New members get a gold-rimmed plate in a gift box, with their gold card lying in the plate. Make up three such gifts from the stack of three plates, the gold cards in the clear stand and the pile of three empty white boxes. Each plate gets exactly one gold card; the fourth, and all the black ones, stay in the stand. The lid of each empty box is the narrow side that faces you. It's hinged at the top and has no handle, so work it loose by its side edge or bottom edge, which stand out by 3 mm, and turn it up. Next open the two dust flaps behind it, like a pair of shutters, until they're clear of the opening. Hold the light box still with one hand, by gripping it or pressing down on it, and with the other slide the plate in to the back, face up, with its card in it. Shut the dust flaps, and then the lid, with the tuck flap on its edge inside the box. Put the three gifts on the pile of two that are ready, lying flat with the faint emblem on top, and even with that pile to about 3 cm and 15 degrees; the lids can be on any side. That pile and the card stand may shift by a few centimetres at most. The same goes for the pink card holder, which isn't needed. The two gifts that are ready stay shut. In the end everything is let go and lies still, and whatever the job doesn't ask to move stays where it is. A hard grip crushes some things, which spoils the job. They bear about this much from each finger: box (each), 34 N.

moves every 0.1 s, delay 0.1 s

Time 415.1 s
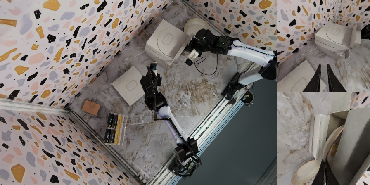C581 R573750361448582525427442535004 L523735327511548587599496490016

R505508498498501497497 L520489534508507500500
R505507498498501497496 L519489530507506500500
R504507498498501497497 L515488526507505500500
R504506498499500497497 L513487525507505501500
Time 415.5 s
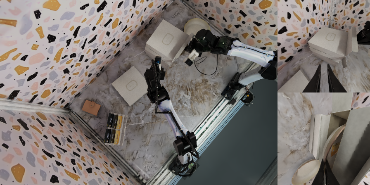C581 R573751360448582525427442536004 L529735335517544588598496483016

R504506498499500497497 L512489522507504501500
R504506498499500497497 L511491519506504500500
R504506498499500497496 L510492516505503500500
R504506498499500497496 L508491516505503500500
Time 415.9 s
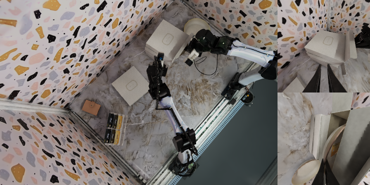C581 R573751360448582525427442536004 L532734340520541589598497479016

R504506498499500497497 L508491515505503501500
R504505498499500497497 L508491514505503501500
R504505498499500497496 L508492514504503500500
R504505498499500497497 L507492512504502500500
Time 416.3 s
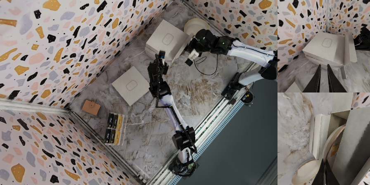C581 R573751360448582525426442536004 L534734343522540589597497477016

R504505498 L505492510504501500500
R504505498 L504494507503501500500
R504505498 L502494506503501501500
R504505498 L502494506503501501500
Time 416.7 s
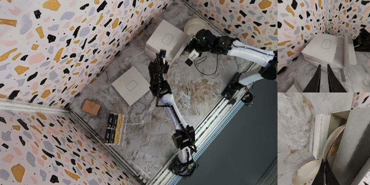C581 R573751360448582525426442536004 L535733344523539589597497476016

R503505498 L502494506503501501500
R503505498 L502495506
R503505498 L502496504
R503505499 L501497502
R503504499
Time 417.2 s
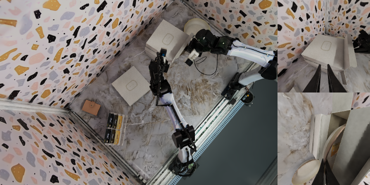C581 R573751360448582525426443536004 L535732345523537590597499475016

R503504498
R503504498
R503504498
R503504499
R503504499
R502503499
R501503499
R501503499
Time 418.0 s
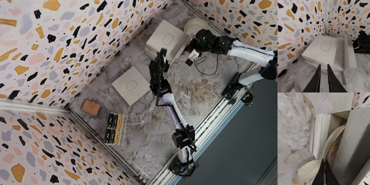C581 R573751360449582525426443536004 L535732345523537590597499475016

R501503499
R501503500
R501503500
R501503500
R500503499
R500503499
R501503500
R501503500
R501501500499500500514 L508503512
R501500499499500500514 L515506525
R501498499500500500512 L522509536
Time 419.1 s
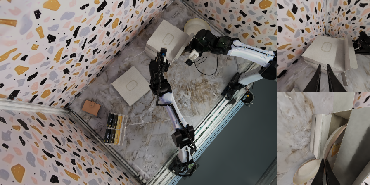C581 R575752360451584524424446537016 L536731348524535591597499475016

R497494501 L519511526
R494491503502500504500 L515519523496498499500
R491489504502500506500 L510524522496496499500
R490488504503500506500 L505519518497496500500
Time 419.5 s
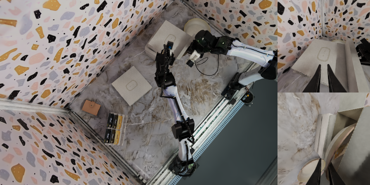C581 R577754359455586522423449538017 L545734358527534590596499471016

R492481503503500507500 L499526509497495500500
R495474502503500507500 L498528502497496500500
R500466501502500506500 L498527500499497501500
R504459498502500506500 L498526499499497501500
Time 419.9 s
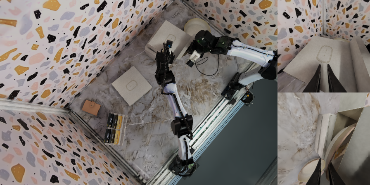C581 R577753359455587522422450538017 L545744360526538589596497473016

R506452496503500507500 L497521498501497502500
R507449496504500509500 L497524495
R507453495498501512500 L498524493496497500500
R506459494491503515500 L498525492493498500500
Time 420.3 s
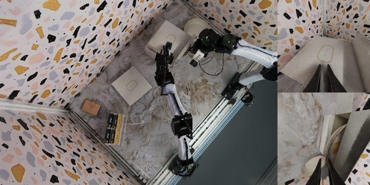C581 R581746356456587521422451539017 L545744361525530592596501473016

R503468493485505517500 L498526492492498499500
R497473492481505519500 L498526492491498499500
R492476490479504521500 L498526492491498499500
R491480489477504522500 L498527492491498499500
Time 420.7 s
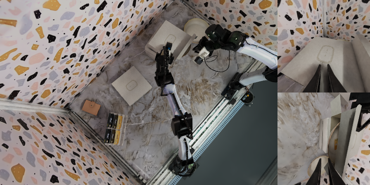C581 R585743355450586509430453553017 L545744361525530592596501473016

R492482488477504522500 L499526492491498499500
R490482488477504523500 L499526493491498499500
R487479490478504524500 L499525494491498499500
R486477491478504525500 L498525495491498499500
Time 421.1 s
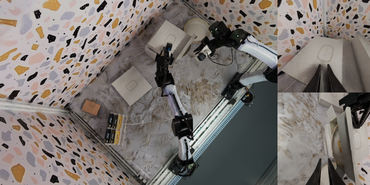C581 R586746352441580492440463570017 L545744361524530592597501474016

R486477492479504525500 L499524496492499499500
R487477493479504525500 L499524496492499499500
R487476494479504525500 L499524496492499499500
R487476495479504525500 L499524496492499499500
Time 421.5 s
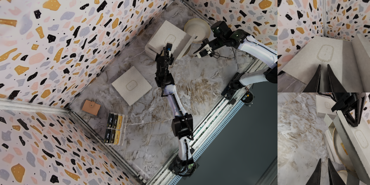C581 R586748350430568479451475583017 L545744360524530592597501474016

R487476496480504526500 L500523496492499499500
R488476497480504526500 L500523496492499499500
R488475500481504526500 L499523496492499499500
R488475502481504526500 L499523496492499499500
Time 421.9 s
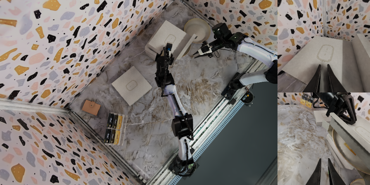C581 R586751348420552471461493592017 L545744360524530592597501474016

R487476505481504526500 L499523496492499499500
R487477507481504526500 L499523496492499499500
R487478510482503525500 L500523496492499499500
R488480511484502524500 L500523496492499499500
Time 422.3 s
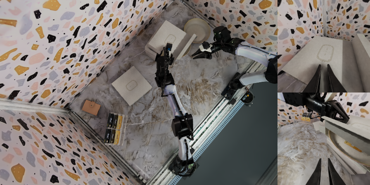C581 R584753349411532469471512595017 L545744360524530592597501474016

R490477510490501521500 L499523496492499499500
R489472509498499518500 L499523496492499499500
R488467509503498517500 L499523496492499499500
R488471508505497514500 L499523496492499499500
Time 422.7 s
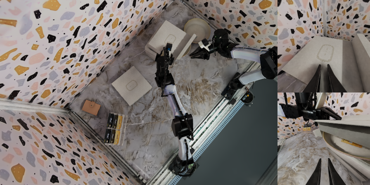C581 R582754351407518469474524594017 L545744360524530592597501474016

R489477506505497512500 L500523496492499499500
R490479505505497511500 L500523496492499499500
R491479505506497510500 L499523496492499499500
R493479503507497510500 L499523496492499499500
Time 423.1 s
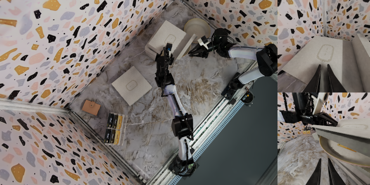C581 R580754354406515470475527593017 L545744360524531592597501475016

R494478501508497509500 L499523496493499499500
R495477500509497509500 L500523496493500499500
R496479499509496509500 L500523496492500499500
R496479499509496509500 L500523497492500499500
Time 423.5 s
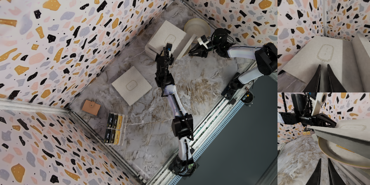C581 R579753354405514470475527593017 L545744360524531592597501475016

R496479499509496509500 L500523497493500499500
R496482499508497507500 L500523497493499499500
R497485500507498506500 L500523497493499499500
R498489501505499504500 L500523497493500499500
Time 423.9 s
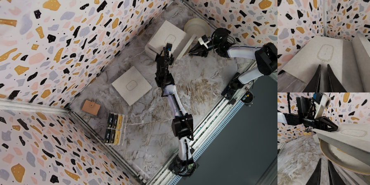C581 R579751353406511468471522593017 L545744360524531592597501475016

R499491502504500503500 L499523497493500499500
R499493502503500502500 L500523497492500499500
R500497501 L500523497492500499500
L500523497492500499500
